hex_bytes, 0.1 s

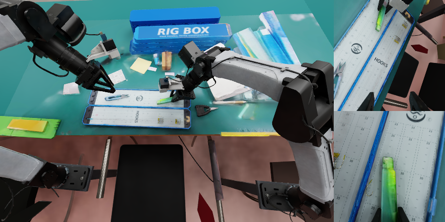R 9 535 282, -57 81 -16, -22 3 97, 21. L -195 382 246, 58 79 -20, 41 -49 -77, 45. Camera 551, -3 92 38, 100 3 0

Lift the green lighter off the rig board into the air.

8697F5773800800800FFF80080080080080080084D
